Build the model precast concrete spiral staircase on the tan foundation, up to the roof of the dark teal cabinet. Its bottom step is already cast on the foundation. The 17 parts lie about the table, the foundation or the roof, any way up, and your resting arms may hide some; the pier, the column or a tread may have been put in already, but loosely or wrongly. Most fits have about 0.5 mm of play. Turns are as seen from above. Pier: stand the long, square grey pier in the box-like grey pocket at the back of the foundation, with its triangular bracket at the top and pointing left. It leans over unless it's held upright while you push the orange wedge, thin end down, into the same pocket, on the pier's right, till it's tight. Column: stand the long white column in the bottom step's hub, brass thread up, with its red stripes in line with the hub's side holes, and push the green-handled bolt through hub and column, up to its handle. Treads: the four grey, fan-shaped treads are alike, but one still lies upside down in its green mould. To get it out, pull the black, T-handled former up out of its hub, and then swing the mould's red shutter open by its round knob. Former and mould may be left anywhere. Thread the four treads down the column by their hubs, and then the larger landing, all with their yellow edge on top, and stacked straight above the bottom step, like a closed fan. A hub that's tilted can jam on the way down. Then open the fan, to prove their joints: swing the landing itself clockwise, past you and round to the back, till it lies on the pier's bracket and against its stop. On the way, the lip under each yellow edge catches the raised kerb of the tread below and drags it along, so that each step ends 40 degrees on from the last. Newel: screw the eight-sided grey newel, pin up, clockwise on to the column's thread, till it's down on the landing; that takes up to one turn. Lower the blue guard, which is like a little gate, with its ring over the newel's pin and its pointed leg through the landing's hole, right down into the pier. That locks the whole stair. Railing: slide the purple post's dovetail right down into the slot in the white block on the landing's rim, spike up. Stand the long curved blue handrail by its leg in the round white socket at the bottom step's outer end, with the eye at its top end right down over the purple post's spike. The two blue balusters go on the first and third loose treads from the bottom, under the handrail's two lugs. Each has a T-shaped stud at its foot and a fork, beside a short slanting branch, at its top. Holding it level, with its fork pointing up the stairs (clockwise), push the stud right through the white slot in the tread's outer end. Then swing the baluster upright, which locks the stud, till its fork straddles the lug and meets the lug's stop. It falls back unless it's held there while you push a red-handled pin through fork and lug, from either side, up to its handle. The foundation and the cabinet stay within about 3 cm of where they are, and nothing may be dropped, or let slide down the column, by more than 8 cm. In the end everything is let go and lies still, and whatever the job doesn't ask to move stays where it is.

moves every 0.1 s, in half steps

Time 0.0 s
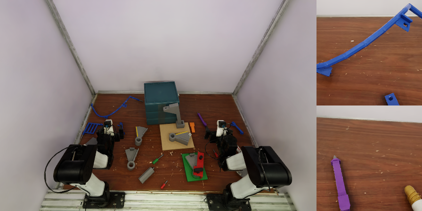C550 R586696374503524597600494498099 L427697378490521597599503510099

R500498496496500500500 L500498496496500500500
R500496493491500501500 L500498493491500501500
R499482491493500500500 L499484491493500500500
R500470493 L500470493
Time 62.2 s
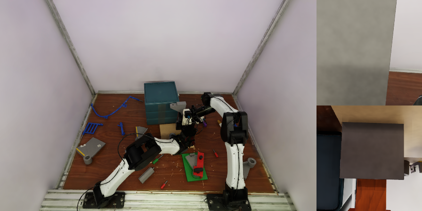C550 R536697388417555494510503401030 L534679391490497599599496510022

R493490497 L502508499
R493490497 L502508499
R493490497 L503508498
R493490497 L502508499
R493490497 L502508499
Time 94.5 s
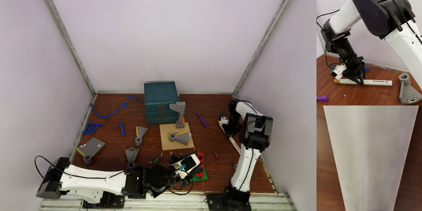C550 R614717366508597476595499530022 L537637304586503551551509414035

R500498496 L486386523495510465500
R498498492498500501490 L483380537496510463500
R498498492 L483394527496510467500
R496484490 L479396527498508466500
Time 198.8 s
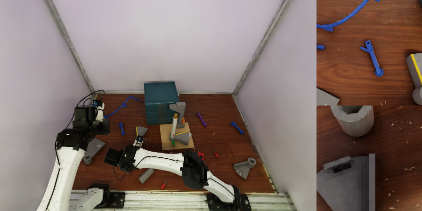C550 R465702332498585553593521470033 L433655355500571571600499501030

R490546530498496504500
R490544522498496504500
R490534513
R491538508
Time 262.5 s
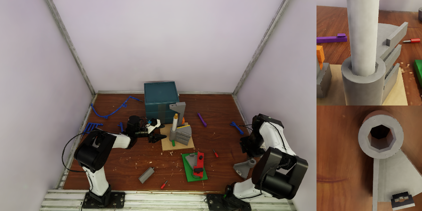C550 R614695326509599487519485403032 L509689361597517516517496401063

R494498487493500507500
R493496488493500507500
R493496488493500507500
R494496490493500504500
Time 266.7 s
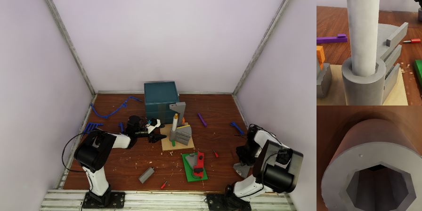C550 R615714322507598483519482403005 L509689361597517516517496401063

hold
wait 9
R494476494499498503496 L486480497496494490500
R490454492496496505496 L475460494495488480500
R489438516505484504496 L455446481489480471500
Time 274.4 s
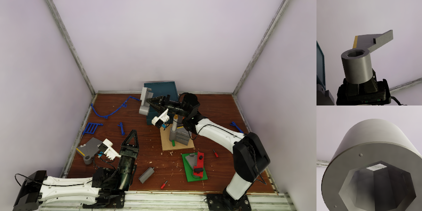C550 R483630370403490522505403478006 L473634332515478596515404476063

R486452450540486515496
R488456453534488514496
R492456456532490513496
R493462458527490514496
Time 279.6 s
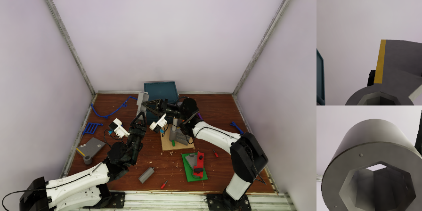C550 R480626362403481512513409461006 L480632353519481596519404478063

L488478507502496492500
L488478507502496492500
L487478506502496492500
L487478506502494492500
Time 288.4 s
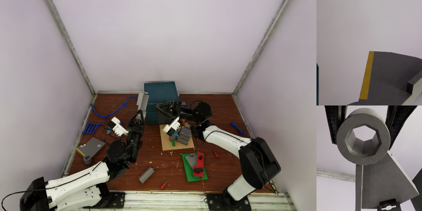C550 R494628360403480511514409461021 L478629354515479597516404477042

R498506501
hold
hold
hold
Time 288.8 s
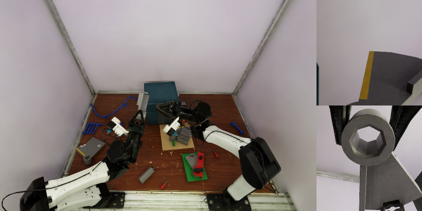C550 R494629360403481511513409461021 L478630354515479597516404477042

hold
R515502493493502497500
R530504488487502494500
R544500480483504492500 L500496500500502500490
R549488477484504493500 L502494499503502501490
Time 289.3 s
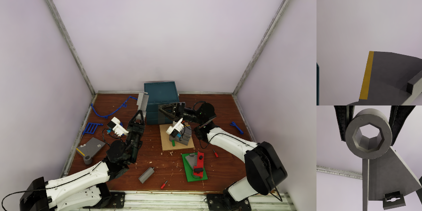C550 R499629358402484514510407465021 L478629354515479597516404477042

R548490475481504493500 L514492501508508509490
R545498477479504492500 L526492500515514517490
R543504478475506494500 L543492504521522527490
R541506479475506494500 L553494505526526535490
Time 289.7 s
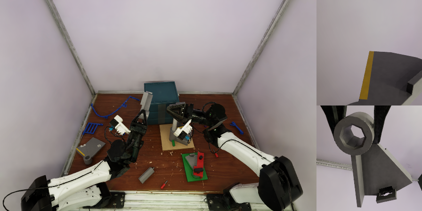C550 R507627354403488519506405470021 L482629355523476594522407471042

R540504478474506495500 L555498506528526542490
R540500480474506495500 L557502505529528543490
R539502479475506497500 L559502504529528543490
R537504480475506497500 L557500505531530542490
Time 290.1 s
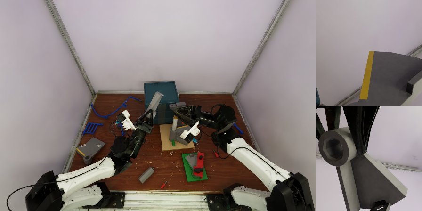C550 R514625350403491524503403476021 L490631357539473588537417458042

R537506480473506498500 L556498503531530542490
R535504481473506498500 L555490501531530539490
R534504479471508499500 L554486500533530538490
R532506480471508499500 L555490501533530538490
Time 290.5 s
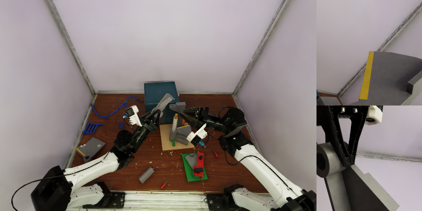C550 R520623347405493529502401484021 L499632359556473578547432443042

R536510478465510500500 L553494503531528539490
R543514478460512499500 L553498503530528541490
R554512469452520502500 L553500503531528542490
R563508461445524506500 L551506506529528543490
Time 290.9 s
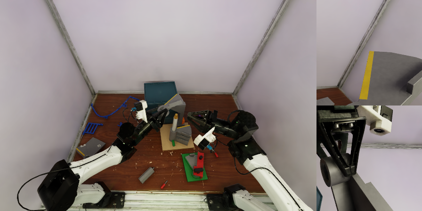C550 R528622342407498537501400498021 L507631360571475566549451428042

R564502456442530510500 L549516507526526545490
R565498457442532512500 L549520507524526546490
R560494463441534515500 L549522507524526546490
R556490465444536516500 L547522508523526545490
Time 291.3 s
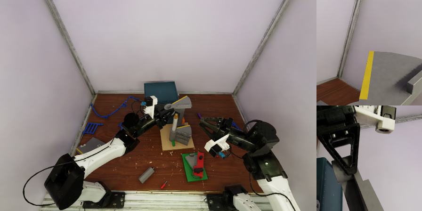C550 R539620333414502552508402517021 L515632361583483553548471417042

R548494468445536517500 L544524511523524545490
R547498469444536520500 L542524512522524543490
R544504476444538520500 L536520513521520539490
R544504476447538521500 L532518513520518532490
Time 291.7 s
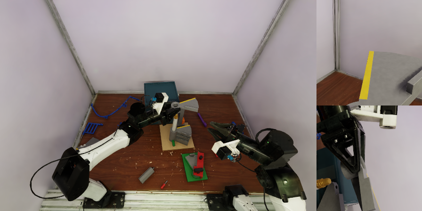C550 R546618328424509564520409535021 L523632363591493542541491409042

R543502478450540521500 L519528512514512522490
R544504480451542523500 L509534511509506515490
R541504482455542523500 L501548509504502510490
R539502483460540522500 L496554509499500506490
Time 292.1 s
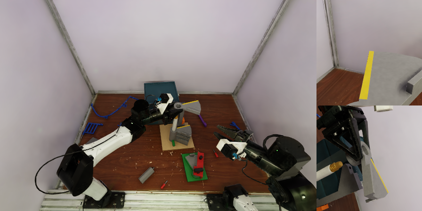C550 R551619324434517574534420549021 L525636363593497537537499407042

R538502489465538519500 L494546506
R539500495469538519500 L493536507
R537498499474536516500 L493520507
R536498501477536516500 L491512505
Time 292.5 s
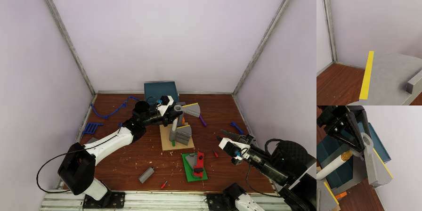C550 R553620320441524577544430556021 L526639363593499537537499407042

R536498506479536515500 L491512505
R538498512479538515500 L491514505
R540500515479540515500 L493512507
R537502515479538515500 L496508505
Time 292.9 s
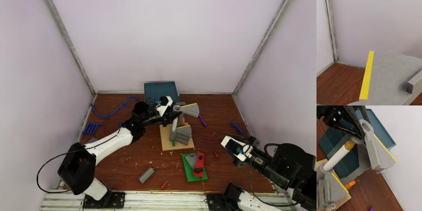C550 R556622319447530579551438559021 L525640364593499538538499407042

R534506510475538517500 L498504501
R535508507475540520500
R527512502470538523500
R529518506465542524500
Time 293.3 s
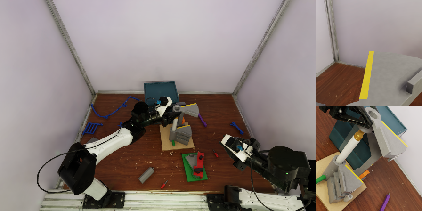C550 R556625317451539578559450563021 L524641364593499538538499407042

R534524510461546524500
R525526506462540526500
R518530503462536526500
R507534500460528527500
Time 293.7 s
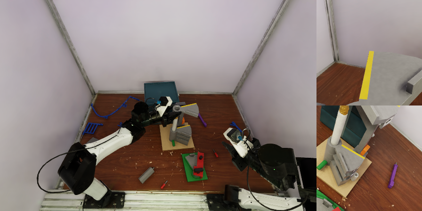C550 R562630318465550579576466555021 L524641364593499538538499407042

R506538506462528526500
R502544508464526525500
R496556512465520524500
R496560517468520524500
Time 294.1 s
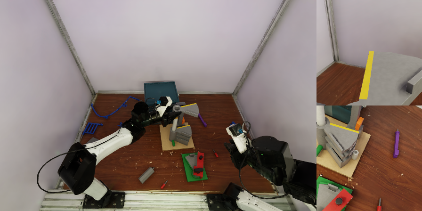C550 R568639320478562575590482541021 L524641364593499538538499407042

R502560527472524524500
R500552531478520521500
R496536528485512518500
R496528528491510515500
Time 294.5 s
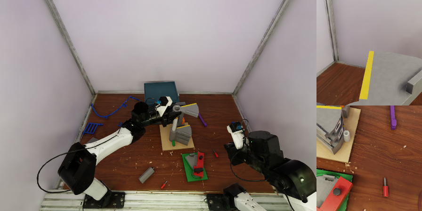C550 R572650322486572568596494526021 L524641364593499538538499407042

R496524528495506510500
R498522527496506509500
R498516527497506507500
R499510524499506506500
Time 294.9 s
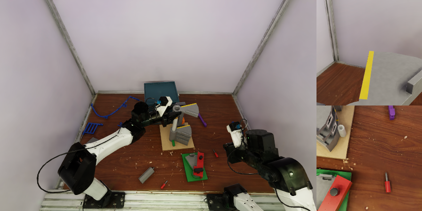C550 R574655324488575565598498521021 L524641364593499538538499407042

R497506523500504504500
R501508521500506504500
R502508518500506504500
R502508518499506503500
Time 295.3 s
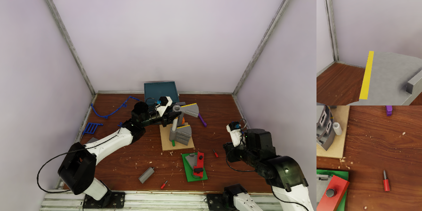C550 R575657325490576564598498518021 L524641364593499538538499407042

R502506518499506503500
R499502517
R499498517
R498496515
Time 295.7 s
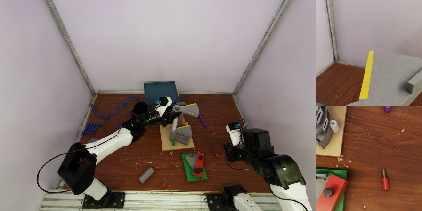C550 R575659325491577563599498517021 L524641364593499538538499407042

R497494514503502505500
R495494515
R494494513
R493494511
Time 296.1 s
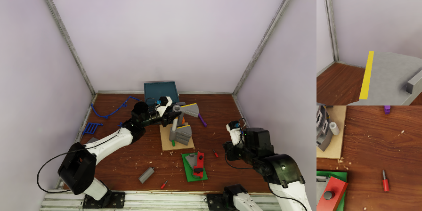C550 R575659326491577563599499516021 L524641364593499538538499407042

R495494508
R498496504
hold
hold
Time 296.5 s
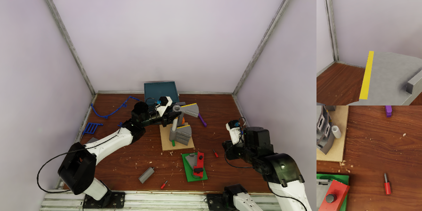C550 R575658327490576564599500516021 L524641364593499538538499407042

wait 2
L499508503
L498516504502502499490
L498532504
L498540504502500499490
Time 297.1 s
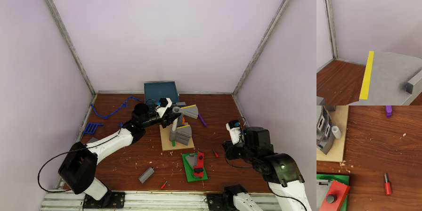C550 R575658327490576564599500516021 L524645364593500538538498407042

L500554504497500502490
L500560504491500505490
L500564504488500507490
L500572504484500512490
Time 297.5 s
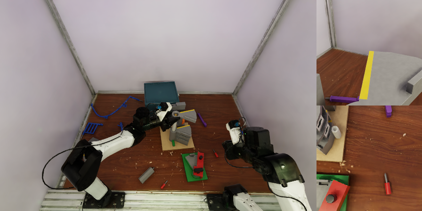C550 R575658327490576564599500516021 L524653364593504538538495408042

L498572501484500512490
L497578499481500514490
L497584499482500513490
L497590499484500512490
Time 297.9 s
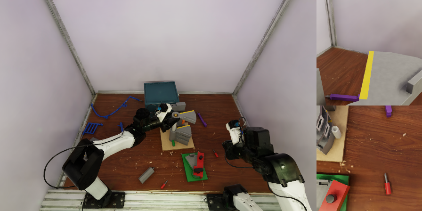C550 R575658327490576564599500516021 L524655364592503538538496408042

L497598499482500513490
L497604499481502514490
L499608498481502514490
L497612499479502515490
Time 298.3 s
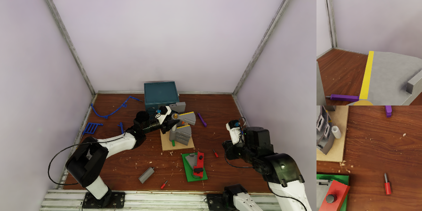C550 R575658327490576564599500516021 L524659364593501538538497407042

L496620498479500515490
L495628496479500515490
L495634496479500515490
L495636496479500515490
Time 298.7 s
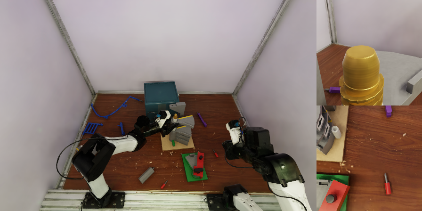C550 R575658327490576564599500516021 L524668364593500538538497408042

L495634496479500515490
L494634494479500515490
L493630493479500515490
L493626493479502515490
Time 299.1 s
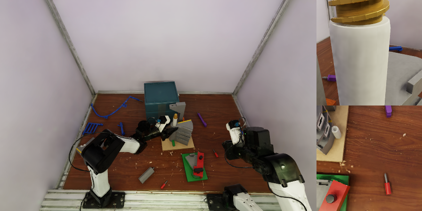C550 R575658327490576564599500516021 L524678365592501538538497408042

L492606491479502515490
L494568494484502512490
L497538495488500507490
L499524498493500504490
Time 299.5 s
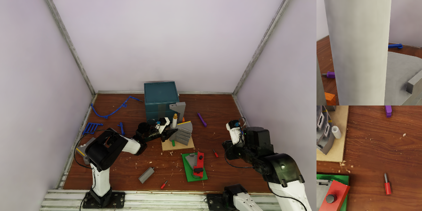C550 R575658327490576564599500516021 L524680364593500538538498407042

L500510500497500502490
L500512500
L500512500
L500512500
L500512500
L500512500
L500512500
L500512500
L500512500
L500512500
L500510500
L500510500
L500510500
L500510500
L500510500
L500510500
L500510500
L499510498
L500510500
L500510500
L499510498
L499510498
L499510498
L499508498
L499508498
L499508498
L500508500498500501523
L499508498498502501523
L500508500498500501521
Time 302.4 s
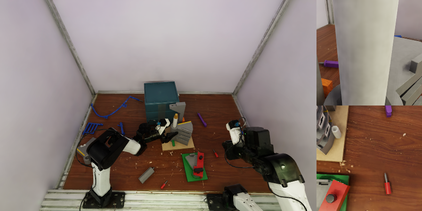C550 R575658327490576564599500516021 L524687364592507538538493408063

L501474502509500495500
L503446505517500490500
L503444505519500488500
L503444505517500490500
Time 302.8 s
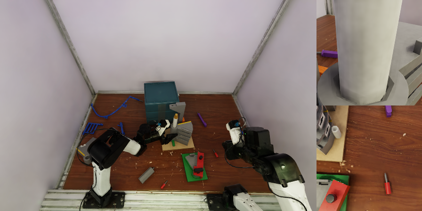C550 R575658327490576564599500516021 L523688364592508537538492408063

L503446505516500488500
L503454505514500492500
L502470503510500494500
L500488500
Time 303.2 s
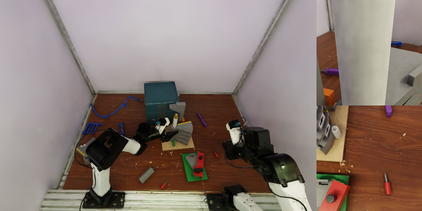C550 R575658327490576564599500516021 L524682364593501538538496408063

hold
L500506500
L500506500
L500506500
L500506500
L500506500
L500506500
L500506500
L500506500
L500506500
L500506500
L500506500
L500506500
L500506500
L500506500
L500506500
L500506500
L500504500
L500504500
hold
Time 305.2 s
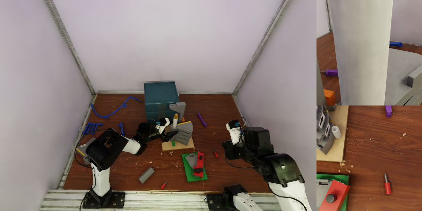C550 R575658327490576564599500516021 L524682364593501538538497407063

hold
hold
R496512490493506500540 L480502491500502500500
R492524479486512499540 L462500481
R475540466476514499530 L441500473
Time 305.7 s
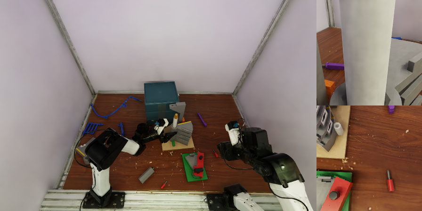C550 R573659325489578562599501516062 L521685363593504538538495408063

R465552458468516498510 L433484468
R461562456462518495506 L446472472509502495500
R464564456461522494500 L459470478509502495500
R473558460466522495500 L472476485509502495500
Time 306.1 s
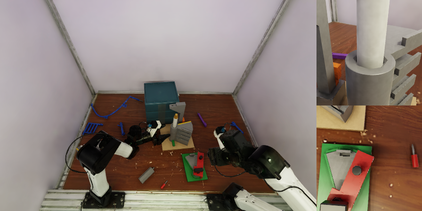C550 R563667319489588547599504517070 L512684361592505538538494408063

R470556459468520494500 L483480487507502496500
R470556459468516494500 L491482489507502496500
R470558459469512491500 L496480490507502496500
R483548468476510491500 L495480491507502496500
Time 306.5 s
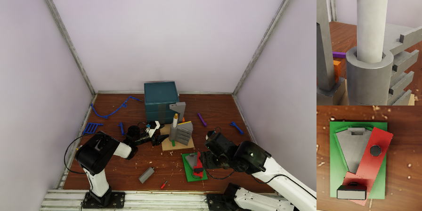C550 R556673314492594534599504512070 L511684360593505538538494408063

R486544469477508493500 L496480493507500496500
R489538471480506494500 L496480493507500496500
R488536472481504493500 L497482495507500496500
R490536473481502493500 L498488497
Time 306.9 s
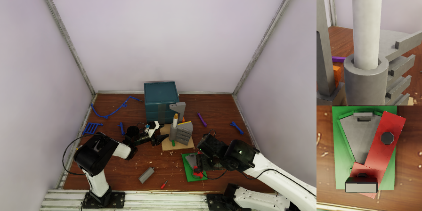C550 R552676311493596527599504510070 L511682359593502537538496407063

R493534476484500493500 L499496498
R496530479487500494500
R496528482489500493500
R496530482488498491500
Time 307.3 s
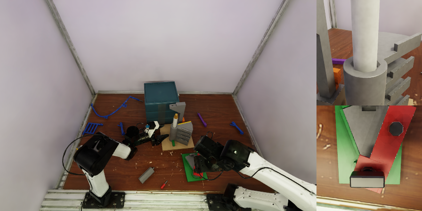C550 R551678309494597523599504511070 L510682359593501537537497407063

R496530482487498490500
R498528482489498490500
R502522485490500492500
R506520487493500493500
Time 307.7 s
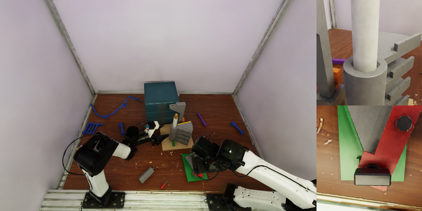C550 R549680308495598520599503511070 L510682359593501537537496407063

R510518489493500493500
R510518489495500491500
R510518489495500491500
R508514490496500493500
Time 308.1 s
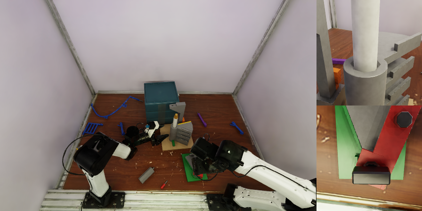C550 R550681307496598519599502511070 L510682359593501537537496407063

R506508494
R505504497
hold
hold
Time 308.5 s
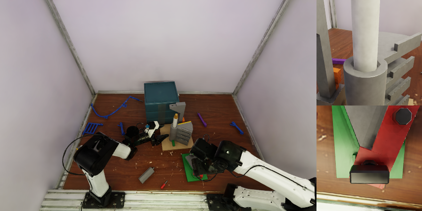C550 R550682307497598518599501511070 L510682359593501537537496407063

hold
hold
R493524511502500503500
R485550521504500507500
R485544521504500507500
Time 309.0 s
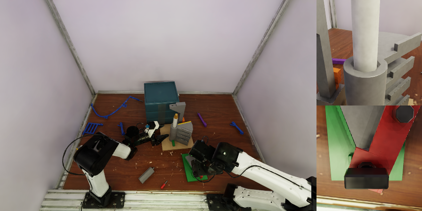C550 R551687307499599517599499511070 L510682359593501537537496407063

R482540525505498509500
R480534524506498510500
R486544520504496507500
R488528515503496505500
